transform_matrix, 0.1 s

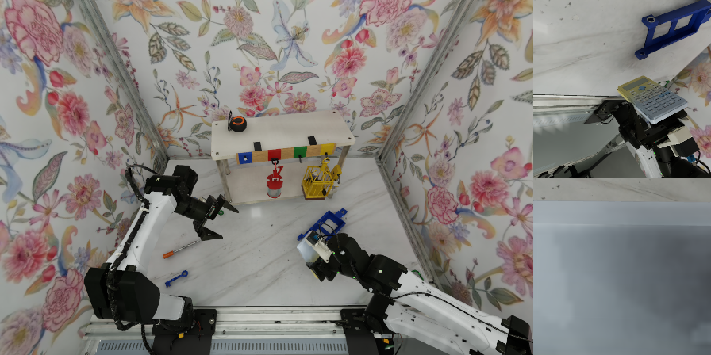R 174 -129 122, 48 43 -76, 73 -68 8, 81. L 232 159 241, -3 -73 -69, 65 -53 54, 92. Camera -110 31 878, 64 1 -77, 0 -100 -1
right matrix: 0.482 0.731 0.483 0.174 0.595 -0.678 0.432 -0.129 0.644 0.079 -0.761 0.122; gripper: 0.081
left matrix: 0.760 0.649 -0.026 0.232 0.431 -0.534 -0.728 0.159 -0.486 0.542 -0.685 0.241; gripper: 0.092

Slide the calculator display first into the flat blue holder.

right matrix: 0.141 0.784 0.604 0.204 0.486 -0.586 0.648 -0.050 0.862 0.203 -0.464 0.189; gripper: 0.041
left matrix: 0.632 0.771 -0.076 0.217 0.381 -0.395 -0.836 0.124 -0.675 0.500 -0.543 0.244; gripper: 0.093
